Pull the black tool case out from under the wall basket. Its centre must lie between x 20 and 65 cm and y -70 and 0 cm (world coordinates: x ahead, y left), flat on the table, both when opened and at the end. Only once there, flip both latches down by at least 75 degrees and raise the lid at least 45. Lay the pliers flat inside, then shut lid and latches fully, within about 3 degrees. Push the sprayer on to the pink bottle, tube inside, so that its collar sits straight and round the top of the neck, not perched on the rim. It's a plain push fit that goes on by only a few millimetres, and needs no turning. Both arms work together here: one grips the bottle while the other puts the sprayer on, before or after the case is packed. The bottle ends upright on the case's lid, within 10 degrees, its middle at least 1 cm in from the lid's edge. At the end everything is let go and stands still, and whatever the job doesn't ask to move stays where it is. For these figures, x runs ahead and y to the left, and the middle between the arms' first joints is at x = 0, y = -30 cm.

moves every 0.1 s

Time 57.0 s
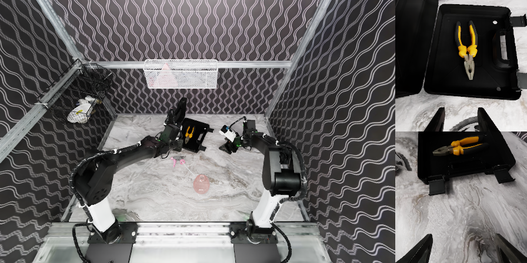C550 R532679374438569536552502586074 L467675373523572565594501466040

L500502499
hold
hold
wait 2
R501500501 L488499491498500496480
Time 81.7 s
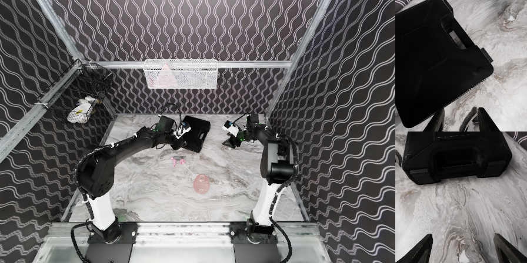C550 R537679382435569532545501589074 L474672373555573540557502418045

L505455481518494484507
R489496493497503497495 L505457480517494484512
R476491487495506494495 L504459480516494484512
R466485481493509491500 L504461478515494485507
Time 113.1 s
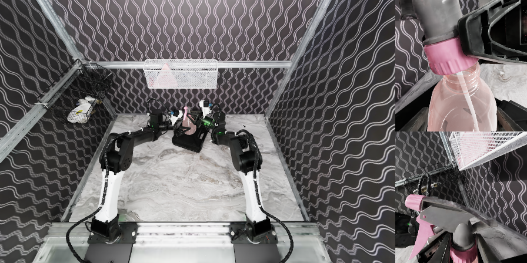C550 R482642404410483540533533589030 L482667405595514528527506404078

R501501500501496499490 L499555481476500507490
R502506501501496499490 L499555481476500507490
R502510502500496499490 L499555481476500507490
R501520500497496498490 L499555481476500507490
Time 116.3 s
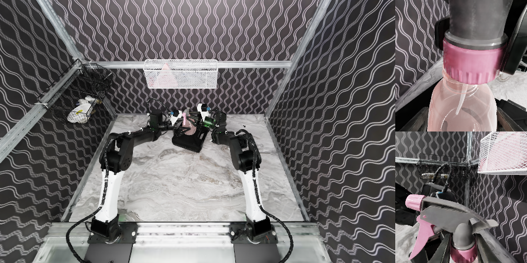C550 R481642399406481527528497596030 L482668405595514527526505404078

R502558512480503496490 L499554483476499507490
R502558512480502496490 L499554483476499508490
R502558511480502496490 L499554483477498508490
R501557511481502496490 L499555483476498508490
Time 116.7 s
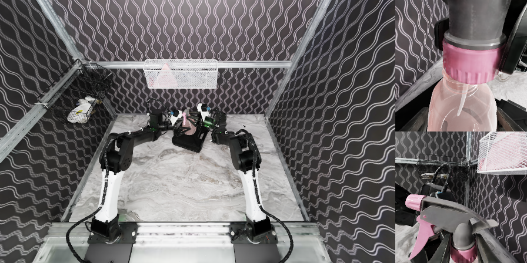C550 R481642399406481527528497596030 L482668405595514527526505404078

R501558511481502495490 L498555483477499507490
R501558511481502495490 L498554483477499507490
R501558511481502495490 L498554483477499507490
R501557510481502495490 L499554483477499507490
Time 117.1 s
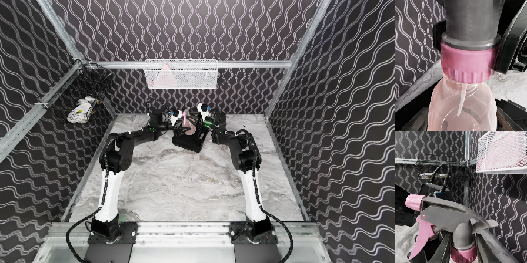C550 R481643399406481528529498596030 L482668405595514527526505404078

R501557510482501495490 L499555483477499508490
R501557509482501495490 L499555483477499508490
R500556508482501495490 L499555483477499508490
R500556508482501496490 L499554483477499507490
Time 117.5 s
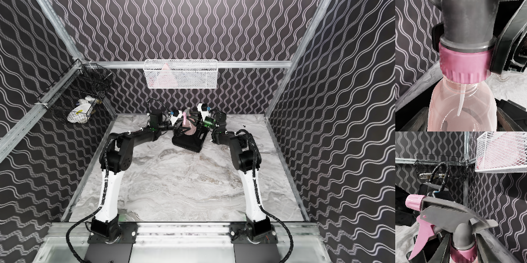C550 R481643400406482529530499596030 L482668405595514527526505404078

R500556508483501496490 L499554483477499507490
R500556508483501495490 L498554483477499507490
R500557508482500495490 L498554483477499508490
R500556508482500495490 L499554483477499508490
R500556508482500495490 L499555483477499508490
R500556508483500495490 L499555483477499507490
R500556507483500495490 L498554483477499507490
R500555507483500495490 L499554483477499507490
R500555507483500495490 L499554483477499508490
R500555508483500495490 L499554483477499508490
R500556507483500495490 L499555483477498508490
R500554509491501495490 L499554483477499507490
R500553511500501494490 L498554483476499507490
R499551508505500492490 L498554483476499507490
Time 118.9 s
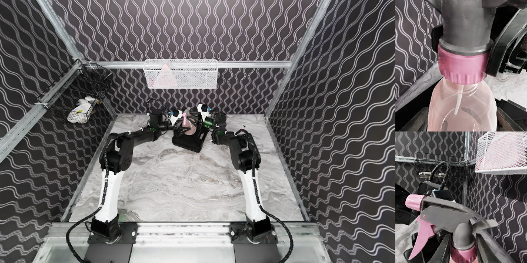C550 R481643400406480528530493595030 L482668405595514527526505404078

R498548504507498491490 L499554483477499507490
R498544502507499491490 L499554483477499508490
R498542502507499491490 L499555483477499508490
R508542516501504494490 L499554483477499508490
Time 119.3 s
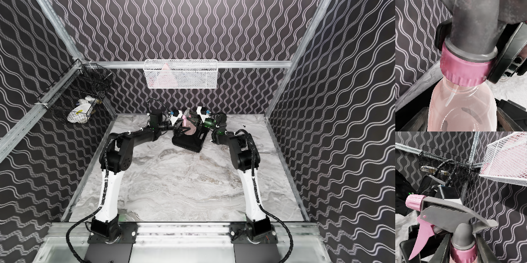C550 R481644399405480525530476592030 L482668405595514527526505404078

R516542527495508496490 L499554483477499507490
R518541530491510497490 L498555483477499507490
R515542527489509498490 L498555483477499507490
R514541526489509498490 L499555483477499507490
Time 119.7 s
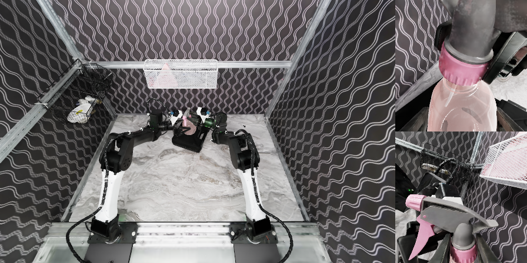C550 R481645400405480525529472591030 L482668405595514527527504404078

R515543527482510500490 L499555483477499508490
R516545528475512502490 L499555483477499508490
R516544527471512503490 L499555483477499507490
R516543527469512504490 L499555483477499507490
R513541524469510503490 L499554483477499507490
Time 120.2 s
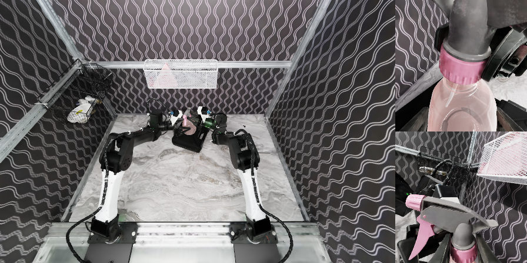C550 R482644400406479528531481593030 L482668405595514527527504404078

R511542522470509502490 L499554483477499507490
R509545520470507501490 L499554483477499507490
R507546518470506501490 L499555482477499507490
R507546517473506500490 L499554483477499507490
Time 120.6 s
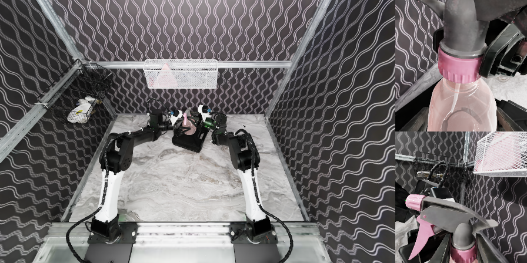C550 R482644401407479530532492594030 L482668405595514527527504404078

R507546517475506499490 L499555482477499507490
R503548513477504497490 L499555483477499507490
R500551510478502496490 L498555483477499507490
R499552508479501495490 L498554483477499507490
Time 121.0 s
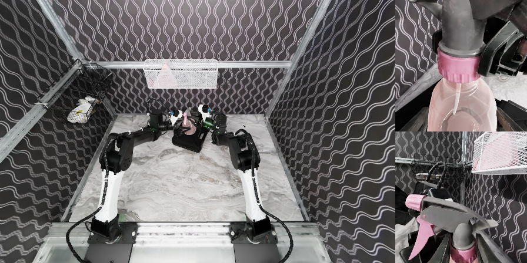C550 R482644401407479531533496594030 L482668405595514527527504404078

R500552508479501495490 L499555483477499507490
R500555506479500495490 L499555482477499507490
R499557505478499494490 L499554482477499507490
R498559503478498494490 L499554483477499507490
R497561501477497493490 L499554483477499507490
R497561501477497493490 L499554483477499507490
R497561502477497493490 L499554483477499507490
R497561502477497493490 L499554483477499507490
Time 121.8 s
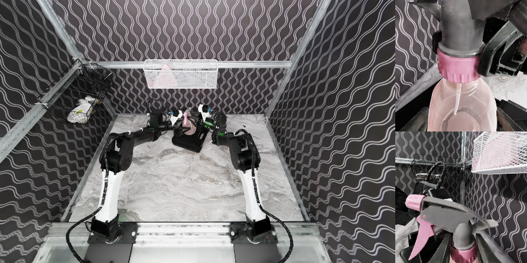C550 R482644401407479532533497594030 L482668405595514527527505404078

R497561502477497493490 L498554483477499507490
R497561502477497493490 L498554483477499507490
R497561502478497493490 L499554483477499507490
R497561502478497493490 L499554482477499507490
R497561502478497493490 L499554482477499507490
R497561502478497493490 L499554483477499507490
R497548501480497494490 L497546487480498506490
R497535499482497494490 L495538491484498505490
R498522499486498495490 L496538491484498505490
R498509500492499497490 L497540490483498505490
R499502500497499499490 L497540490483498505490
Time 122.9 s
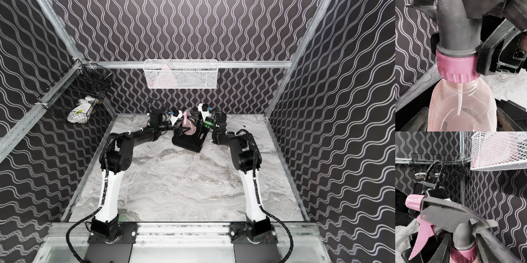C550 R482644401407482533533501594030 L482668405595514527526505404078

R499494499501500500490 L497540490483498505490
R499498500501500500526 L498529492487499504490
R499503500500499500526 L499517494491499503490
R508497494501498497521 L500509495493499502490
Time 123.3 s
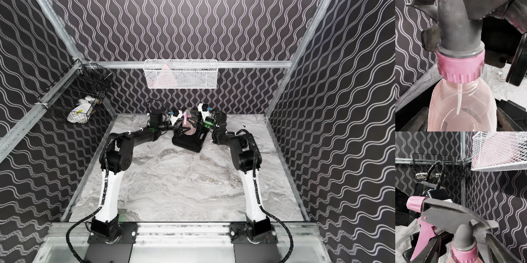C550 R482644401407482532532501595054 L482667405595514527526505404078

R518491489502498494500 L500501496496500501490
R527488487501499492500 L500497497498500500516
R532484487503499492500 L500492497499500500516
R536485488501499491500 L491481496501500500514
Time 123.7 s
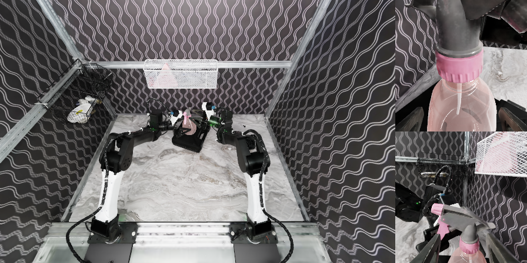C550 R489638396406487530531496595055 L482667405595514526526505404092

R538495488498499490500 L482470495503500500500
R532504491495500491500 L479466494503500499500
R533504491494500492500 L479464490503501499500
R534503490493499492500 L484469487
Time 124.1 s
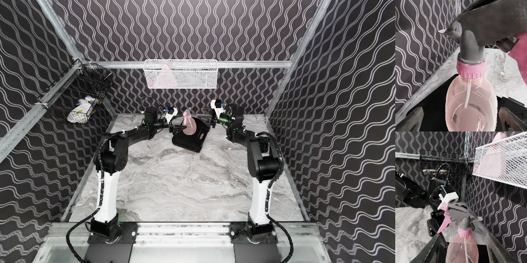C550 R500633392405494531531493595055 L475661406595512529528508404092

R532503490493499492500 L489478485
R523507494493500494500 L489487484498503500500
R512515499493500496500 L486492484496502501500
R504523503492500498500 L478493482495502501500
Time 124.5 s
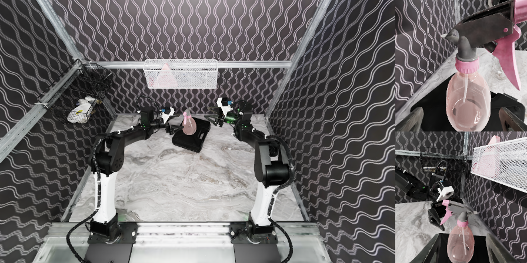C550 R507630391405498532532493595055 L472660404595512529528508404092

R501525504492500498500 L473490482495502501500
R501524505493501499500 L474487482496502500500
R501524505493501499500 L479487483497502500500
R501523506493501499500 L485488483497503500500
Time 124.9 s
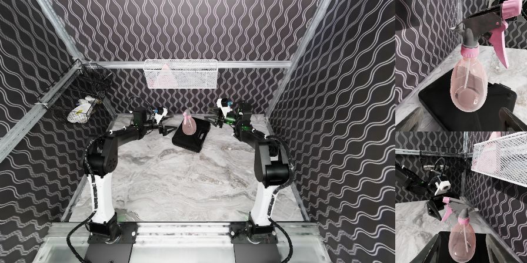C550 R507632390405499532532495595055 L462660402594514530529505404092

R501522506493501499500 L489489483497504500500
R501522506493500499500 L491490484497503499500
R501522506494500499500 L491490485498503499500
R501522506494500499500 L492489485498503499500
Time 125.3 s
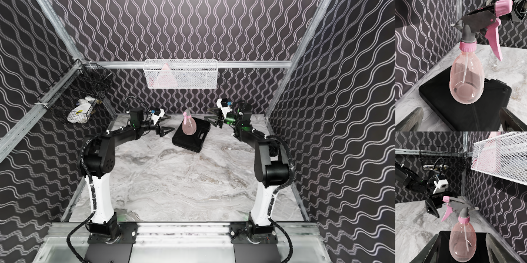C550 R507632390405500532532496595055 L458661400595515529528504404092

R501522507494501499500 L493487487498503499500
R501523507494501499500 L493487486498502499500
R501523507494501499500 L495487487498502500500
R501523507494501500500 L497488487
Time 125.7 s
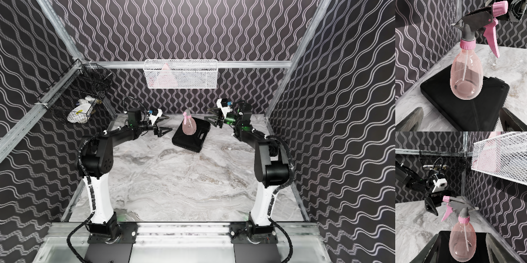C550 R507632390405500532532496595055 L456660399595515529529503404092

R501522507494501500500 L499488489499503499500
R501523507494501499500 L501488489499503499500
R501523507494501499500 L501488490
R501523507494501499500 L501488490
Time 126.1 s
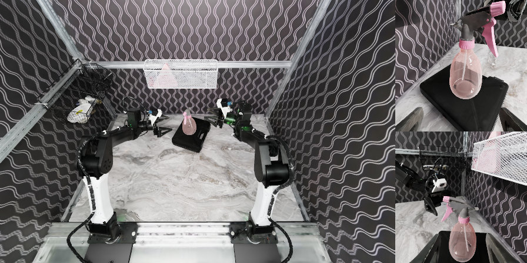C550 R507632390405500532532495595055 L455660399595515528528503404092

R501523507494501499500 L501488490
R501523507494501499500 L501488491
R501523507494501499500 L501489491
R501523507493501500500 L501488491
R501523507493501500500 L501488491
R501521506494501500500 L501488491
R501518505495501500500 L501488491
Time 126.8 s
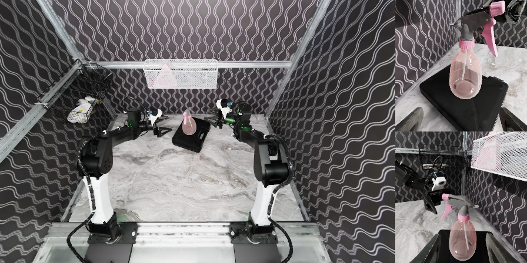C550 R507634391405500532532497595055 L455660399595515528528503404092

R501516505495501500500 L501488491
R501516505495501500500 L501489492
R501516505495501500500 L501493494
R501516505496501500500 L500499496
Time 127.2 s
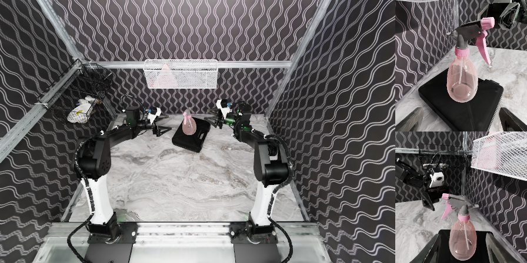C550 R507634391405500532532497595055 L456656397595514526526503404092

R501516505495501500500 L500504498
R501514505496501500500 L500505499
R502510504497501500500 L500504500
R502509504497501500500 L500504500
R501509503497500500500 L500503500
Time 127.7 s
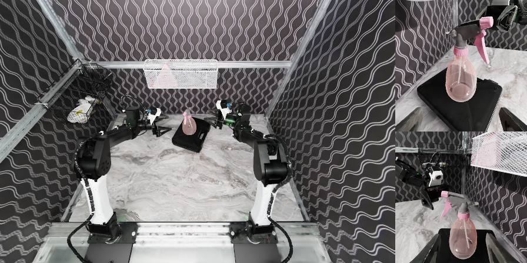C550 R507635391405501532532498595055 L456657397595514526526502403092

R501509503497500500500 L500503500
R501509504497501500500 L500502501
R501509504497501500500 L500502501
R502509504497501500500 L500502501
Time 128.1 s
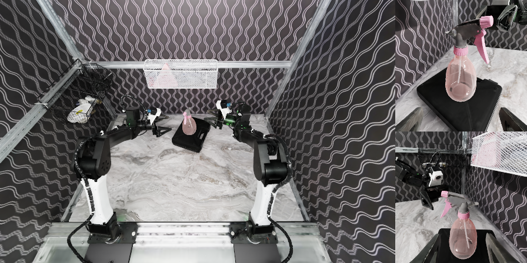C550 R507635391405501532532498595055 L456657396595515526526502403092

R501509503 L500502501
R501509503497500500500 L500502501
R501509504497501500500 L500502501
R501509504497501500500 L500502501
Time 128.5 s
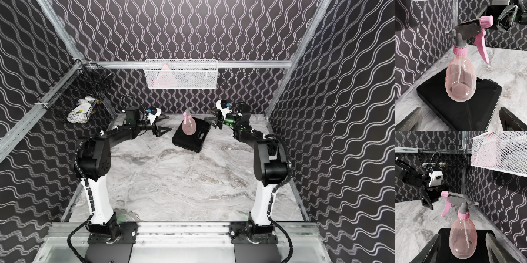C550 R507635391405501532532498595055 L456657396595515526526502403092

R502509504497501500500 L500502501
R501509503497501500500 L500502501
R501510503497500500500 L500502500
R502509504497501500500 L500502500
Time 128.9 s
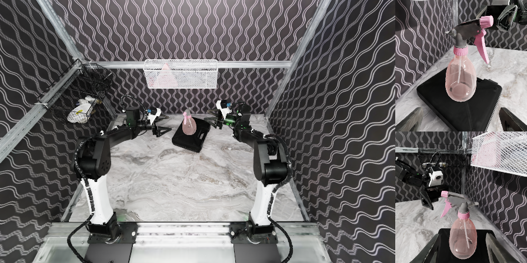C550 R507635391405501532532498595055 L456657396595515526526502403092

R502510504497501500500 L500502500
R501509504497501500500 L500502500
done
